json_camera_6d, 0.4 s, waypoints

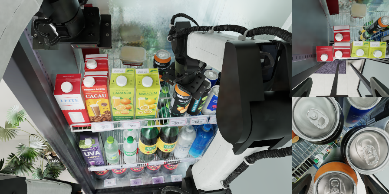R 129 -26 683, 15 40 90, 78 51 -36, 88. L -140 -113 439, -10 14 99, 99 -4 10, 94. Camera 654, 6 -62 -79
{"right": {"position": [0.129, -0.026, 0.683], "rotation": [0.604, -0.761, 0.238, 0.783, 0.510, -0.357], "gripper": 0.088}, "left": {"position": [-0.140, -0.113, 0.439], "rotation": [-0.049, -0.989, 0.139, 0.994, -0.035, 0.101], "gripper": 0.094}}

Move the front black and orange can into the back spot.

{"right": {"position": [0.129, -0.026, 0.683], "rotation": [0.609, -0.759, 0.230, 0.778, 0.514, -0.360], "gripper": 0.048}, "left": {"position": [-0.140, -0.113, 0.439], "rotation": [-0.049, -0.989, 0.139, 0.994, -0.035, 0.101], "gripper": 0.094}}
